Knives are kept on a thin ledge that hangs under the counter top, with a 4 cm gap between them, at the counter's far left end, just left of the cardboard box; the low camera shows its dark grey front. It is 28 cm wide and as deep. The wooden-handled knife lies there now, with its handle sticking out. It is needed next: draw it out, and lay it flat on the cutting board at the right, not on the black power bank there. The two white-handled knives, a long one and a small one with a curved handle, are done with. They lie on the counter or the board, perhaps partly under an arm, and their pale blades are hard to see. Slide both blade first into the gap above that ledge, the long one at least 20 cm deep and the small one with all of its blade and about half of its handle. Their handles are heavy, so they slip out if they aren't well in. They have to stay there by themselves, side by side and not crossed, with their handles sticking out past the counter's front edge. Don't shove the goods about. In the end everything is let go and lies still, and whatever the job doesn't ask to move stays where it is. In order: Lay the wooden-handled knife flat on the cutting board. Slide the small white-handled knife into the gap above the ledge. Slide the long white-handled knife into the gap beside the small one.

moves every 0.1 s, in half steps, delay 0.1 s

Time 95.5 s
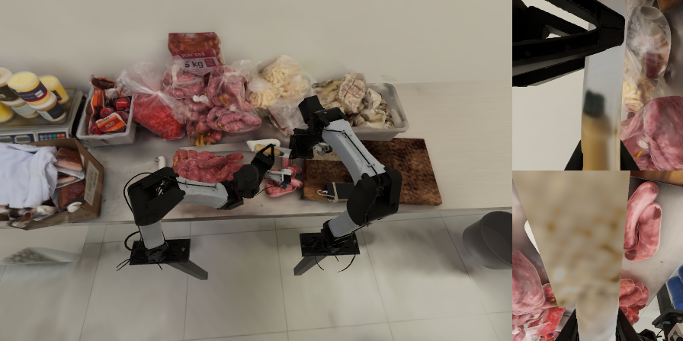C561 R529685369465592515502516401030 L511677373541502591471595510025

hold
L500500502500500498523
L500500502500500498523
L500500502500500498520
R500494502 L500516500497500508500
R500496502 L500518500499500508500
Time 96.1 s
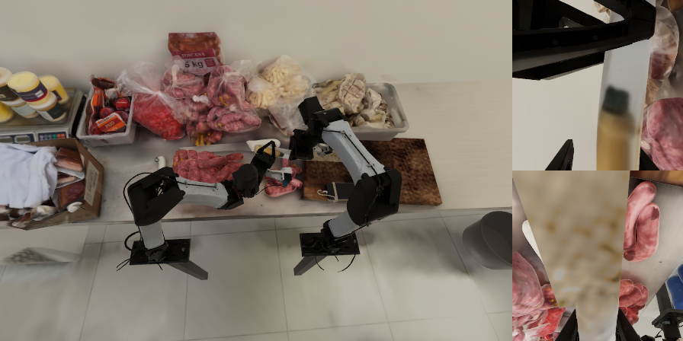C561 R529686369465592514502515401030 L511675373541500591475596511046

R500496502 L500518500499500508500
R500496502 L485516481499500508500
R500496502 L472514462499500508500
R500496502 L442514438496498506500
R500496504 L423514425490494503500
R529496510500502496490 L398520464476482492500
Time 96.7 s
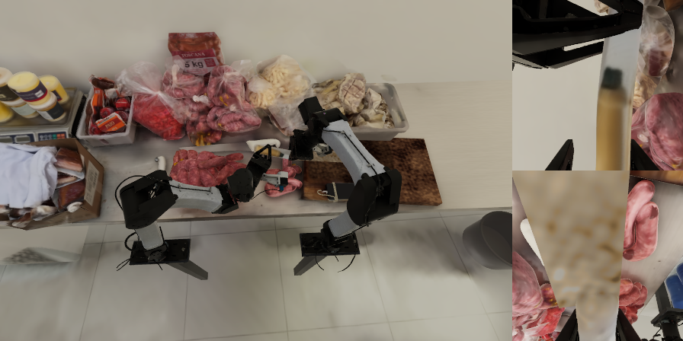C561 R528686368464592513502515401030 L506674367541500591476596511046

R559500518498504494490 L383530509461470486500
R607504527493508488490 L369548540451460481500
R638510533489510483490 L356574553443454484500
R654516532485508481490 L355594549439454488500
